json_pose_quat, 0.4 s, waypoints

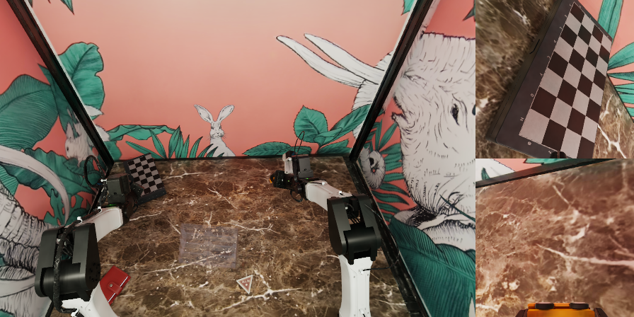R 561 -181 77, 66 38 -64, 12 -90 -41, 42. L 497 382 109, 78 20 -59, 60 -51 62, 0. Camera -91 -18 893, 69 0 -73, -2 -100 -2
{"right": {"position": [0.561, -0.181, 0.077], "rotation": [0.219, -0.906, 0.019, -0.360], "gripper": 0.042}, "left": {"position": [0.497, 0.382, 0.109], "rotation": [0.138, 0.755, 0.474, 0.432], "gripper": 0.000}}

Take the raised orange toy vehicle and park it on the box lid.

{"right": {"position": [0.564, -0.180, 0.080], "rotation": [0.218, -0.904, 0.016, -0.368], "gripper": 0.032}, "left": {"rotation": [0.137, 0.756, 0.473, 0.431]}}
